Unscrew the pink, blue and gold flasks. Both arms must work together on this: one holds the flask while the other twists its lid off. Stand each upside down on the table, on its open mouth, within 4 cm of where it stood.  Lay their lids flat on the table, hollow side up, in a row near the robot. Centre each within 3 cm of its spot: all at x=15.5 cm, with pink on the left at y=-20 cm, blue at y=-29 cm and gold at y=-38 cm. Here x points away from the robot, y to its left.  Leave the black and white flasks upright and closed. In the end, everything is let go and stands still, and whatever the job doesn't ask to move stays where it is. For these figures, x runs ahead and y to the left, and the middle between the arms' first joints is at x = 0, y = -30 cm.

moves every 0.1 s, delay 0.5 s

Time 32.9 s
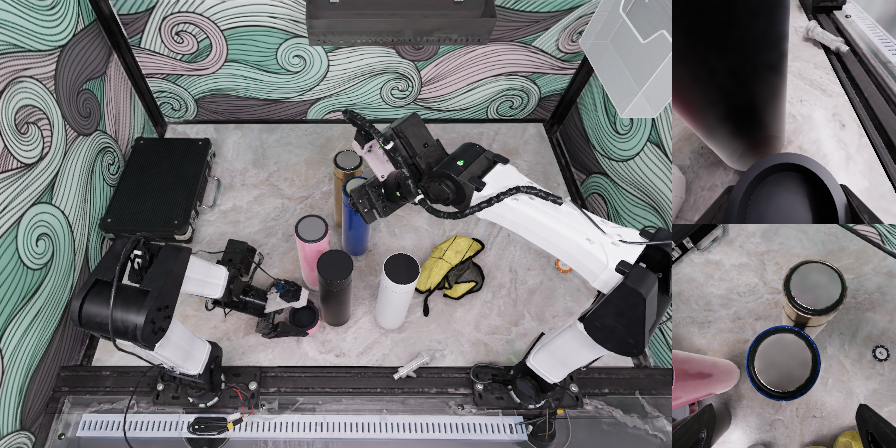C556 R511648372462577551579498562094 L480702328587549488487499401065

hold
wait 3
R497505504 L501505501
R493511507 L502510500499500501490
R488518512 L502513500
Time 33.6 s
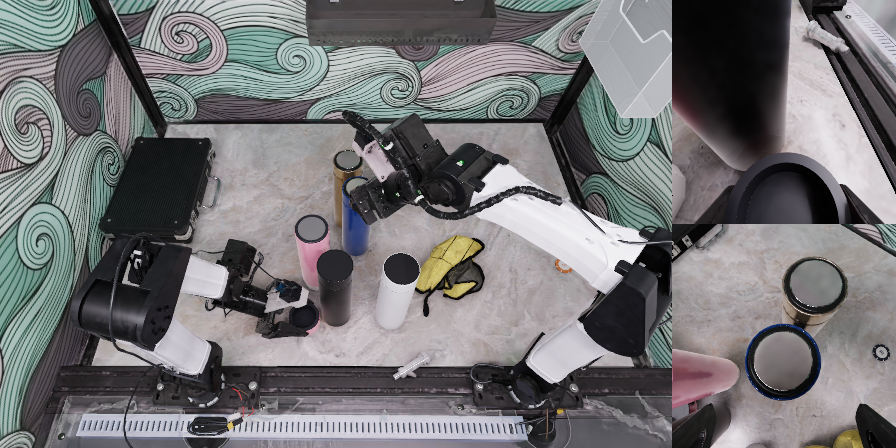C556 R511649372462577551579498562094 L480702329587549488487499401065

R484522516 L503514500
R483522519 L502510502499500501490
R483520520 L502508502
R486514517502500502492 L500505503500500502514
R489509514502500503492 L499502505501500502513
R492502509502500503495 L498494503506499501510
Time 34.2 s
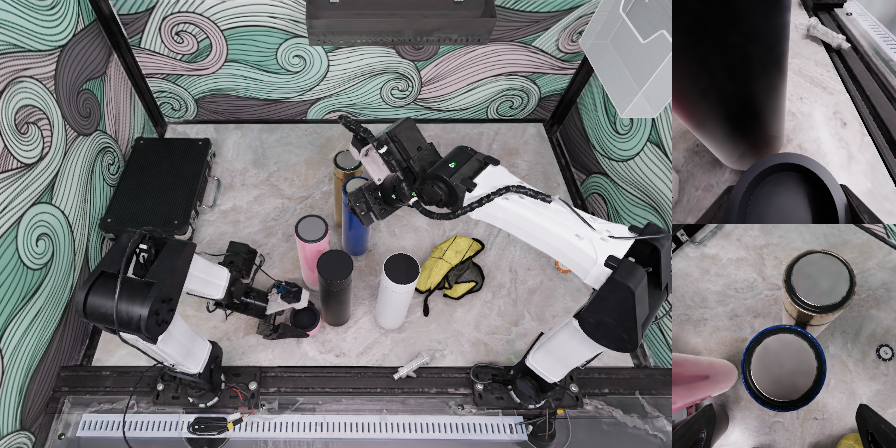C556 R509655374464579549579498562094 L481704328587548487487497401065

R495498506502500503500 L498486503512499500500
R496498505 L497476500518499498500
R497498504 L495473497520499498500
R498499503 L494472495515499499500
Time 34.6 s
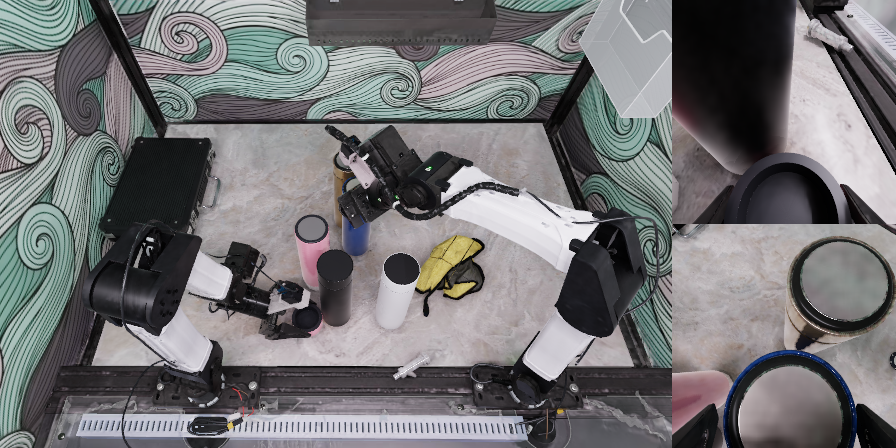C556 R505662378464579549579498562087 L481704329588547488487499401077

R498500503 L493471494511498501500
R498500503 L493474493500499503500
R499500502 L493476493493499505500
L494481496488499506500
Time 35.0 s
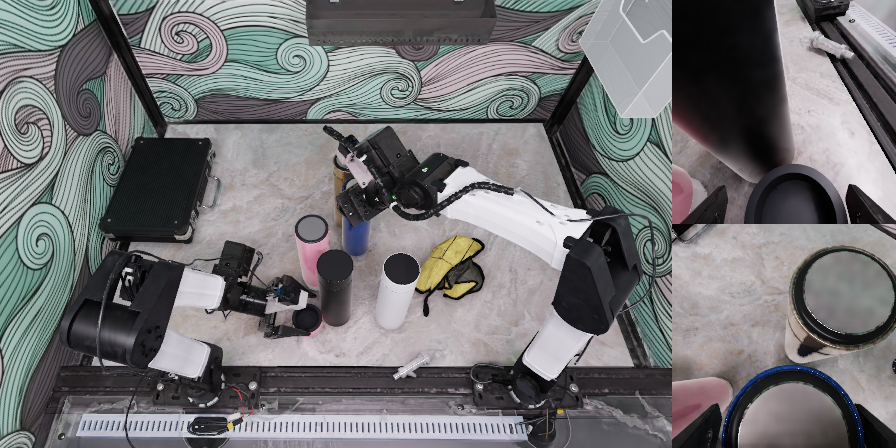C556 R504661379463578550579498561086 L482696329590544496487518403077

L495488494486500506500
L495496494489500505500
L496500497493499504500
L497501499496499503500
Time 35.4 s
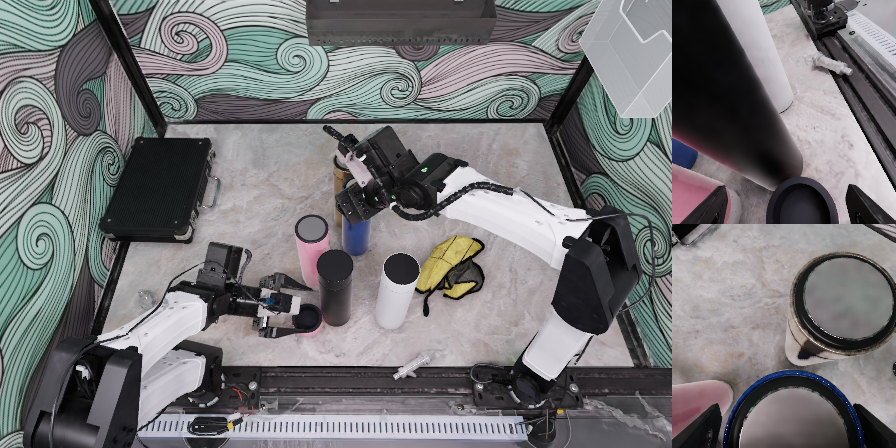C556 R504662379462578551579498561086 L480685328591542502488530405077

L498500502
L498499503
L498499504
L499499505
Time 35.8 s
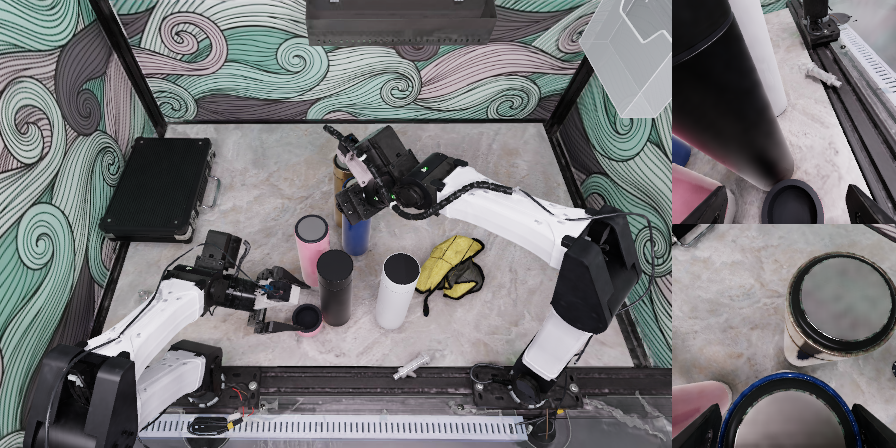C556 R504662380462578551579498561086 L480682326589545496487517402077

L499500504
L499501503
L499501502
hold
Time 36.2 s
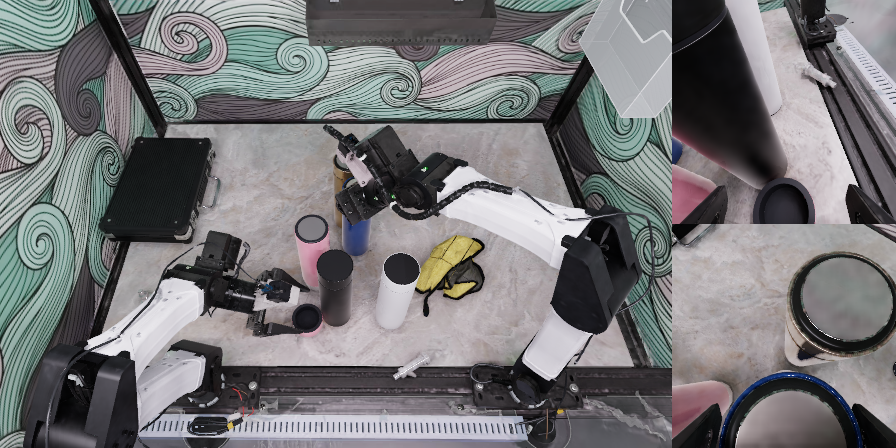C556 R504662380462578551579498561086 L479682326589546496487516402077

hold
hold
hold
R500499500500500500461 L500495498495497498500
